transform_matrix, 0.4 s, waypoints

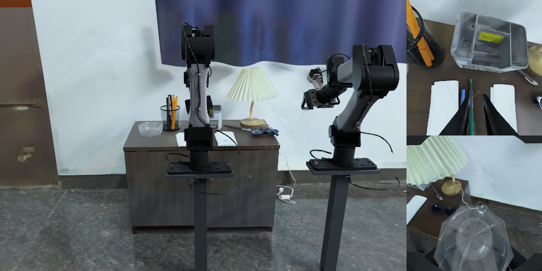R 285 -207 313, 78 21 -59, 26 -97 -1, 60. L 356 213 252, 59 -9 -80, 7 -98 16, 23. Camera -1026 257 691, 94 -4 -35, -4 -100 -1
right matrix: 0.575 0.256 0.777 0.285 0.141 -0.967 0.214 -0.207 0.806 -0.013 -0.592 0.313; gripper: 0.060
left matrix: 0.801 0.071 0.595 0.356 0.155 -0.984 -0.091 0.213 0.579 0.165 -0.799 0.252; gripper: 0.023

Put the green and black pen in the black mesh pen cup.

right matrix: 0.576 0.254 0.777 0.286 0.141 -0.967 0.212 -0.207 0.805 -0.012 -0.593 0.314; gripper: 0.049
left matrix: 0.877 0.110 0.468 0.342 0.189 -0.974 -0.124 0.212 0.443 0.197 -0.875 0.226
